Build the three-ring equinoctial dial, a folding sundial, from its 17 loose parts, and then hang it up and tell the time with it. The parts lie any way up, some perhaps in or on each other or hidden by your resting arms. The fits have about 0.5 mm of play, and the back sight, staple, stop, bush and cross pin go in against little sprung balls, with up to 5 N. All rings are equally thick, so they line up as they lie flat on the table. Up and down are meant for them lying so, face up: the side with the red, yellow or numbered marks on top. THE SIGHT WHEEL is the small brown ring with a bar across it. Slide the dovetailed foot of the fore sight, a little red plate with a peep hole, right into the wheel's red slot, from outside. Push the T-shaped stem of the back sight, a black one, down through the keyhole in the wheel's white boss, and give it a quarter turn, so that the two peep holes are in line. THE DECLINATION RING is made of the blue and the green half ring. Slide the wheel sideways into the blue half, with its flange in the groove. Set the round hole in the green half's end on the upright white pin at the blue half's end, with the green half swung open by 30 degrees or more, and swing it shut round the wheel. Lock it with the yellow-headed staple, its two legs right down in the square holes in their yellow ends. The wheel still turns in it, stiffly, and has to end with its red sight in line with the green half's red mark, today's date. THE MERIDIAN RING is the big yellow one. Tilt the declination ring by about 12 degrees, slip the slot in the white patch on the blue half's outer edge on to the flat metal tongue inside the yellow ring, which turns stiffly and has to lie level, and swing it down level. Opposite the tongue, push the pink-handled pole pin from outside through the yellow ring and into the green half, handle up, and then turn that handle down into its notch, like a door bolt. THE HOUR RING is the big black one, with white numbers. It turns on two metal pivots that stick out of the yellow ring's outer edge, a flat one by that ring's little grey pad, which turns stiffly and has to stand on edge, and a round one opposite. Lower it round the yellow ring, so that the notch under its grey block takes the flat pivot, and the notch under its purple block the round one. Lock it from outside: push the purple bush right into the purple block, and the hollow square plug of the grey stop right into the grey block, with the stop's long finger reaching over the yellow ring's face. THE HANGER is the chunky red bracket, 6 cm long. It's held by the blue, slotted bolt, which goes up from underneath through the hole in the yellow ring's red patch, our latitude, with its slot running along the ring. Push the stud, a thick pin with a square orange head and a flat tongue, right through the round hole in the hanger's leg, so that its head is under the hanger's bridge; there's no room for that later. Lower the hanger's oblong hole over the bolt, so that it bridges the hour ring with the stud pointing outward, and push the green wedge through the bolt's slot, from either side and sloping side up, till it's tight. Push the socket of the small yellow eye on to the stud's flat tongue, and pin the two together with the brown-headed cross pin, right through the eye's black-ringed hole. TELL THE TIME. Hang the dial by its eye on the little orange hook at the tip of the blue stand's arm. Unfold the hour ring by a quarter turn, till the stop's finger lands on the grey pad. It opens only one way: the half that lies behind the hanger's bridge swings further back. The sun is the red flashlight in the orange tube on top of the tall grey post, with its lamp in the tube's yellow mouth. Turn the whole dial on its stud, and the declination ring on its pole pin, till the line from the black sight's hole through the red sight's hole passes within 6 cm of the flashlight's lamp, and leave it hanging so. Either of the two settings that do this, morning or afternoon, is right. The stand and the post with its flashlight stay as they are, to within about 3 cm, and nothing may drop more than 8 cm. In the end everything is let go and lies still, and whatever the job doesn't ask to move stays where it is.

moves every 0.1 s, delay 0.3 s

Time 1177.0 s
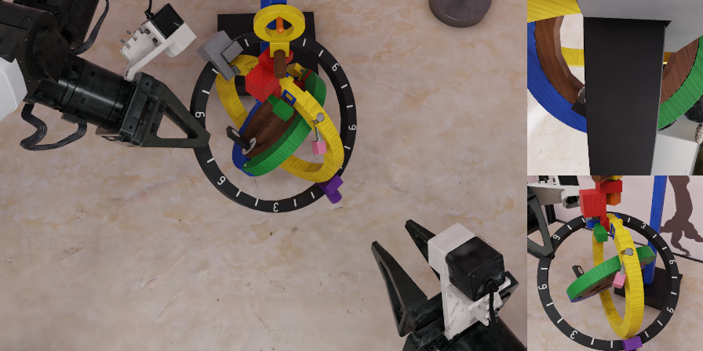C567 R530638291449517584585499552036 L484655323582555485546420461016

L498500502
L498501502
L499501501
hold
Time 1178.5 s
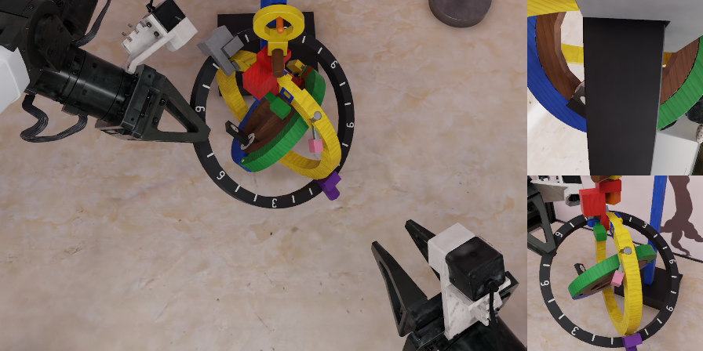C567 R530638291449517584585499552036 L484654324581557485548421463016

L498501499
L499501499
hold
hold
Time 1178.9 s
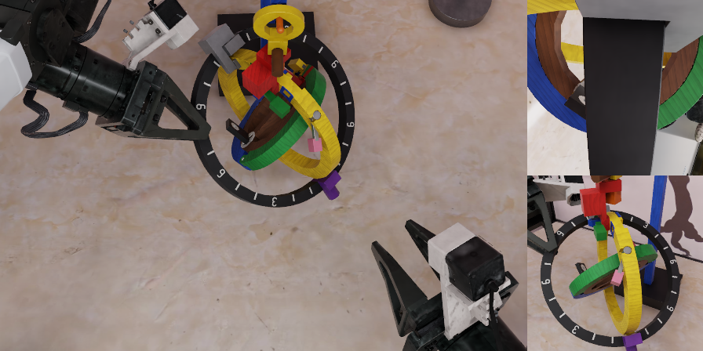C567 R530638291449517584585499552036 L484654325581557484548421463016

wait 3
L499501500
L498501501501501500490
L498501501
L498501501501502499490
L498501501
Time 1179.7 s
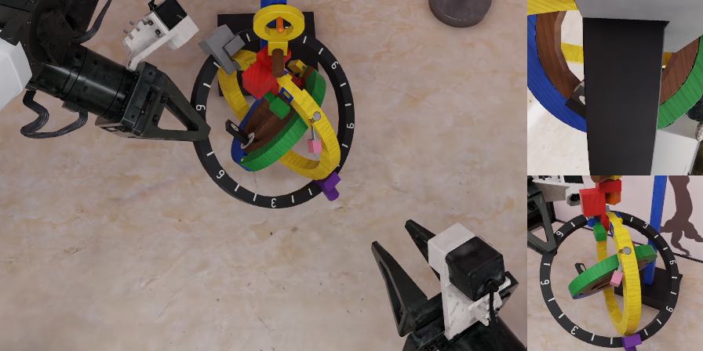C567 R530638291449517584585499552036 L484654325580557484548421462016

L498501501501501499490
L497501501
L497501501501501498490
L498501501500501498514
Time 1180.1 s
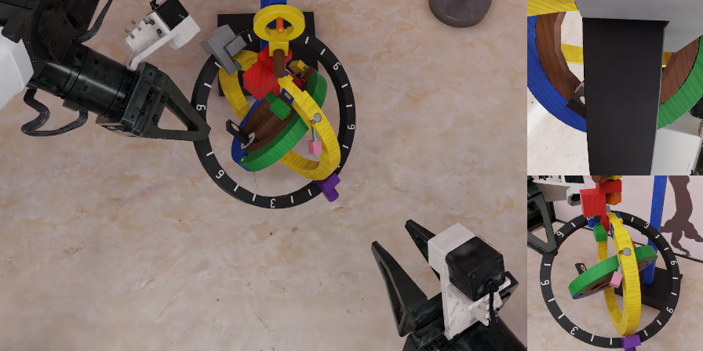C567 R530638291449517584585499552036 L484654325580557483547422460016

L499500500500500499505
hold
L500497500
L500497500
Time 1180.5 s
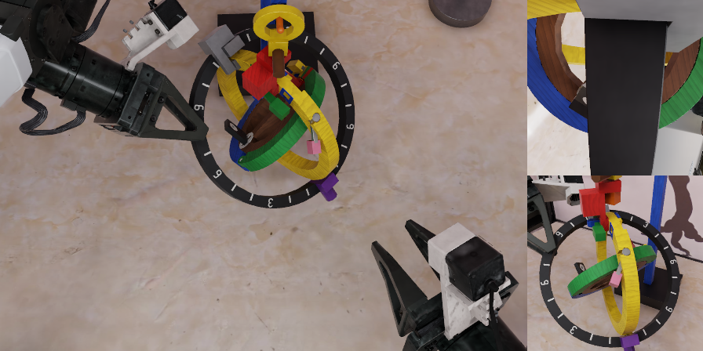C567 R530638291449517584585499552036 L483655325580557482547422459021

L500497500
L501497500
L501497500501500498508
L501497499500500498508
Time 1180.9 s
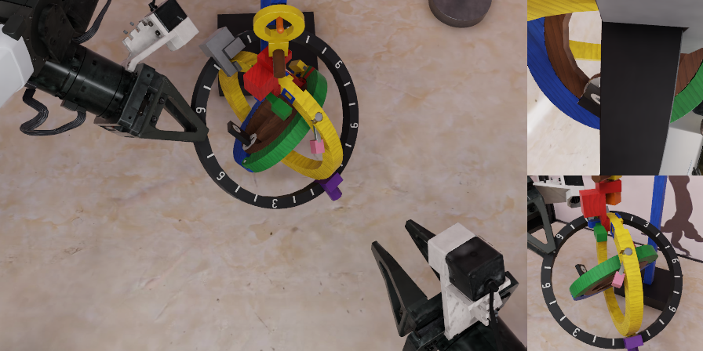C567 R530638291449517584585499552036 L483655325580557482547422460021

L501497499
L501496499
L501496499
L501497499
L500497499501500499512
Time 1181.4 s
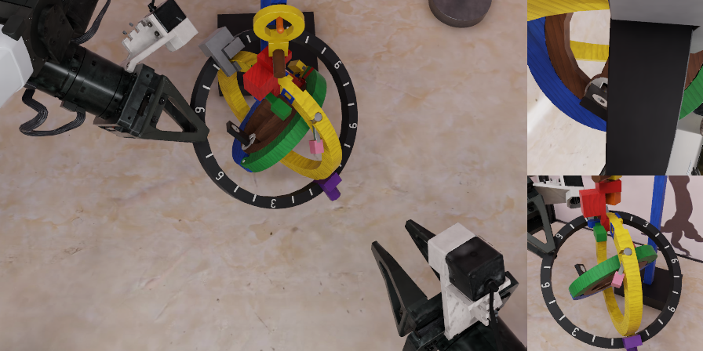C567 R530638291449517584585499552036 L483656325580557482547421460028

L500497500501500500512
L500498500501500500507
hold
hold
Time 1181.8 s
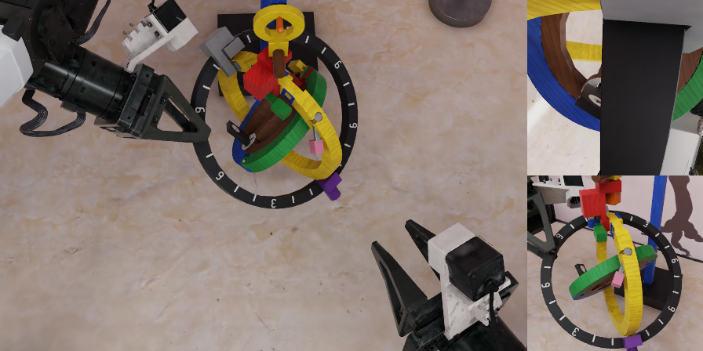C567 R530638291449517584585499552036 L483655325581556482546421460036

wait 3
L497497500
L493495500
L490493500
L489490500500501500500
L489488501
L488489502
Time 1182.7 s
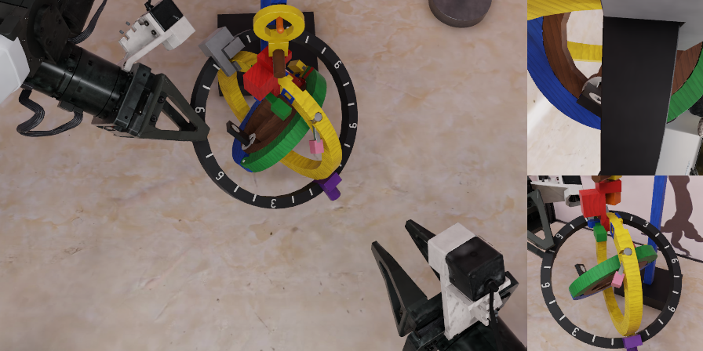C567 R530638291449517584585499552036 L482655325581556483546421460040

L491495501
L495503500497502501500
L499508499496502501500
L501509500496501501500
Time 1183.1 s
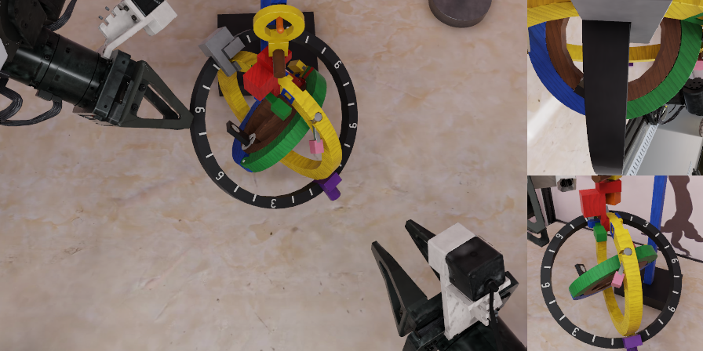C567 R530638291449517584585499552036 L478649326581556485546422457040

L501509502496501501500
L501509502496501501500
L501508502497501500500
L501504501
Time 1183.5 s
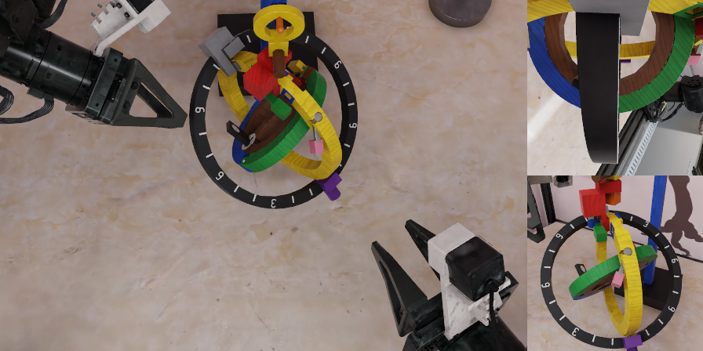C567 R530638291449517584585499552036 L477648326581556485546422457040

hold
hold
hold
L497494503500496499500
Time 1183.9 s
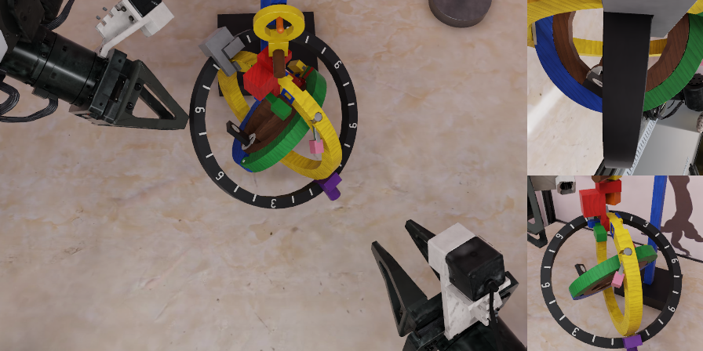C567 R530638291449517584585499552036 L478651327581556483546421459040

L495490507499491499500
L488481512499484498500
L483473515500479497500
L479466514501475497500
L479464513501474496500
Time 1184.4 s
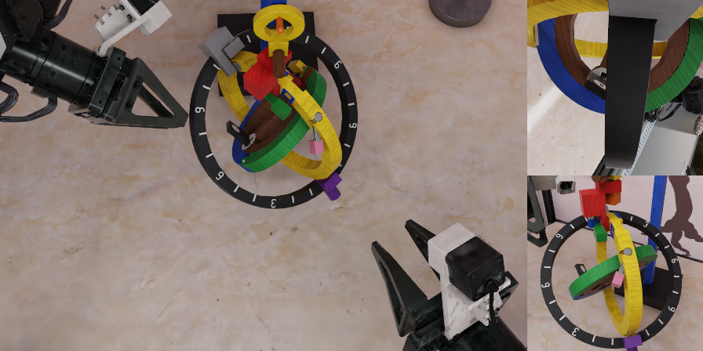C567 R530638291449517584585499552036 L477650328581556484547420462040

L480467513500475496500
L481470515500476496500
L485478513499480497500
L487483511500484498500
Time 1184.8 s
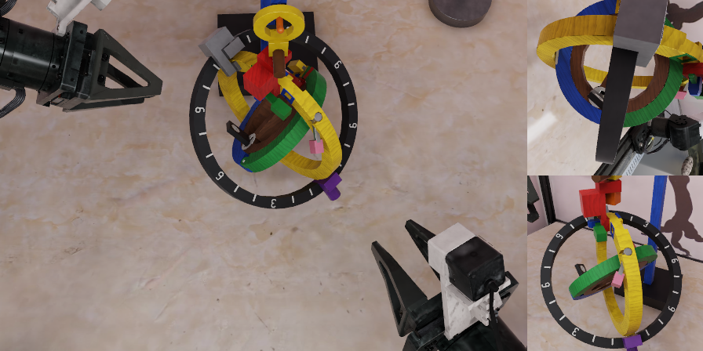C567 R530638291449517584585499552036 L471641332584554504553419473040

L491491507500489500500
L493496505501492501500
L495499504501495502500
L495499503502496502500
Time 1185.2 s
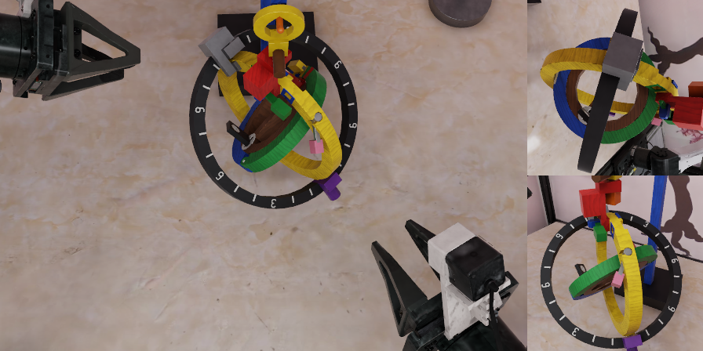C567 R530638291449517584585499552036 L467634335585551517553417484040

L495499503503496502500
L495499503503496502500
L495499502503497502500
L497498502502498502500
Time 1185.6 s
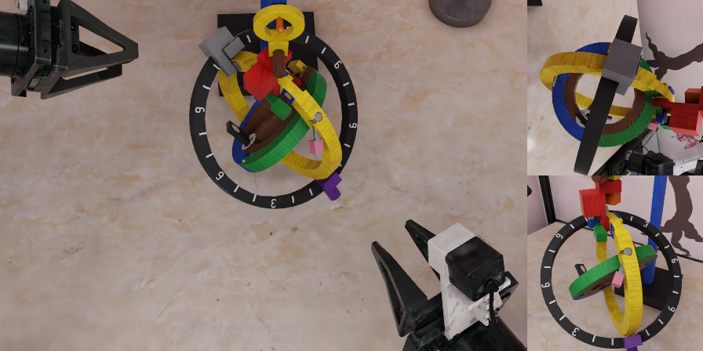C567 R530638291449517584585499552036 L467634335584550518553416486040

L498500501
hold
hold
hold
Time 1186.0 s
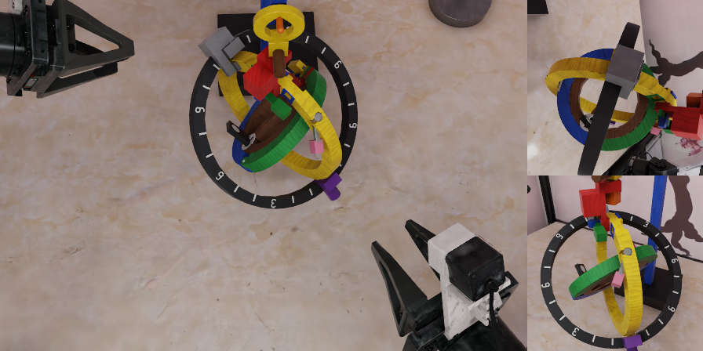C567 R530638291449517584585499552036 L466633336583551522555417486040

hold
hold
hold
hold
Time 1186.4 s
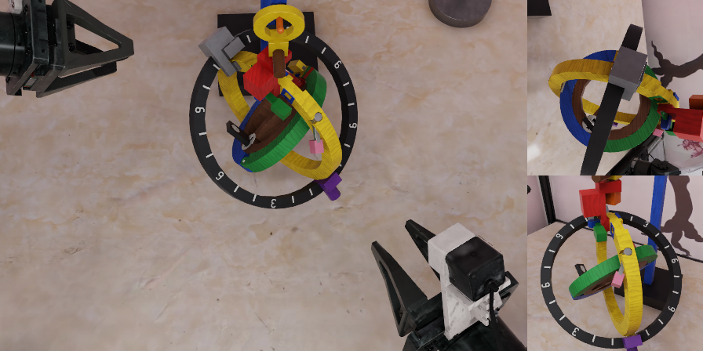C567 R530638291449517584585499552036 L466633336583552522555418486040

hold
hold
hold
hold
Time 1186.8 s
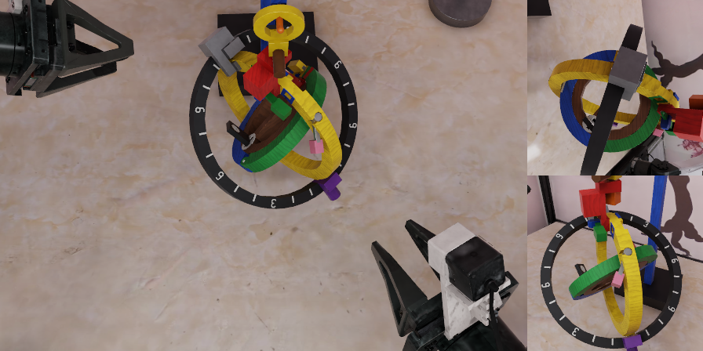C567 R530638291449517584585499552036 L466633336583552522555418486040

hold
hold
hold
hold
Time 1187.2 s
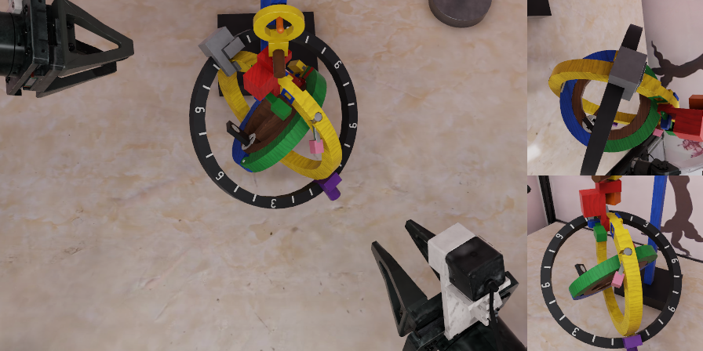C567 R530638291449517584585499552036 L466633336583552522555418486040

done
